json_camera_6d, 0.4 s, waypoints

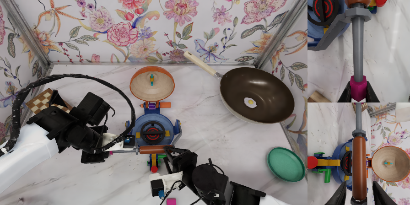R 43 164 569, -59 -36 72, -1 -89 -45, 43. L -149 155 582, 20 47 86, 4 88 -48, 22. Camera 696, 1 -58 -81
{"right": {"position": [0.043, 0.164, 0.569], "rotation": [-0.805, 0.274, -0.526, -0.007, -0.891, -0.454], "gripper": 0.043}, "left": {"position": [-0.149, 0.155, 0.582], "rotation": [0.978, -0.130, -0.162, 0.036, 0.876, -0.481], "gripper": 0.022}}

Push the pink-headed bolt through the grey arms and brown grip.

{"right": {"position": [0.084, 0.182, 0.565], "rotation": [-0.816, 0.292, -0.498, -0.057, -0.899, -0.433], "gripper": 0.044}, "left": {"position": [-0.153, 0.151, 0.582], "rotation": [0.985, -0.099, -0.141, 0.017, 0.872, -0.489], "gripper": 0.000}}
